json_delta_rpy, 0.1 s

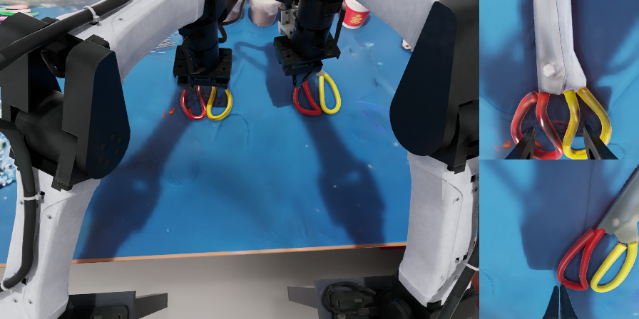R 417 -148 54, -6 -2 -100, 20 -98 0, 0. L 424 33 20, 0 1 -100, -10 -100 0, 47. Camera 58 0 543, 37 -5 -93, -6 -100 3

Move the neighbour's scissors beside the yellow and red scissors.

{"right": {"position": {"x": -3.9, "y": -12.8, "z": -2.2}, "rotation": {"roll": 0.1, "pitch": -0.1, "yaw": -2.8}}, "left": {"position": {"x": 0.7, "y": -0.2, "z": 2.3}, "rotation": {"roll": 0.2, "pitch": 0.1, "yaw": 0.0}}}
